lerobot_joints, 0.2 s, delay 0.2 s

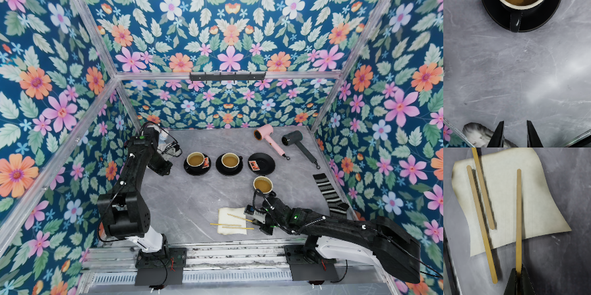R joints 52 61 18 -11 -10 -14, 129 -92 30, 20 54 -82, 94 -34 1, 5. L joints 4 90 84 -73 9 41, 317 308 173, 16 -12 -98, -61 -79 0, 21. Camera -126 67 876, 64 -2 -77, -2 -100 0
{"right_j1.pos": 52.4, "right_j2.pos": 60.8, "right_j3.pos": 18.0, "right_j4.pos": -11.1, "right_j5.pos": -9.7, "right_j6.pos": -13.9, "right_grip.pos": 5, "left_j1.pos": 4.3, "left_j2.pos": 90.4, "left_j3.pos": 83.6, "left_j4.pos": -73.2, "left_j5.pos": 8.8, "left_j6.pos": 41.3, "left_grip.pos": 22}

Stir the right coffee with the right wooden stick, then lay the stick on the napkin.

{"right_j1.pos": 52.3, "right_j2.pos": 60.9, "right_j3.pos": 17.8, "right_j4.pos": -10.1, "right_j5.pos": -10.2, "right_j6.pos": -13.7, "right_grip.pos": 0, "left_j1.pos": 4.3, "left_j2.pos": 90.4, "left_j3.pos": 83.6, "left_j4.pos": -73.2, "left_j5.pos": 8.8, "left_j6.pos": 41.3, "left_grip.pos": 23}
